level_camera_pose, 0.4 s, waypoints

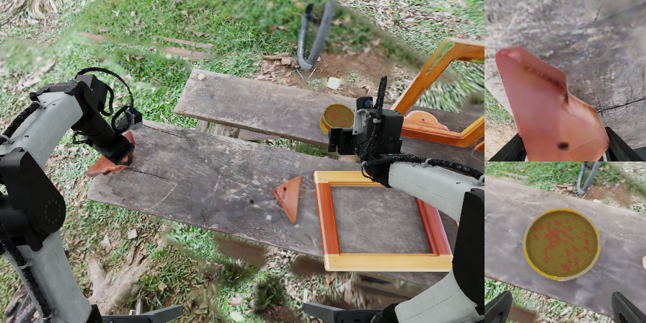R 300 634 397, -2 66 75, 100 -1 3, 94. L -350 657 338, 0 100 -3, 82 -2 -57, 71. Camera 699, 0 90 44, 100 0 0
R575659349498566575600499503094 L413664334500600497582498443071

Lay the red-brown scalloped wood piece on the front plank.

L413662335499600499583500444048
